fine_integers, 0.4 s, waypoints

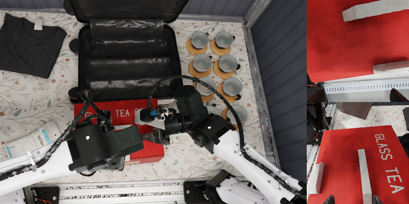R 179 -39 186, -1 88 -48, 100 -1 -4, 44. L 102 62 188, 10 0 -100, -10 -99 -1, 79. Camera 1 7 886, 35 -13 -93, -4 -99 12
17887,-3864,18553,-15871,-15323,-8922,4430,10249,6157,18775,-31246,1592,-1515,7915

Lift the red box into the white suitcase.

19344,-1236,19657,-14998,-15730,-9117,4502,12584,13034,20200,-31247,3598,-2916,7976
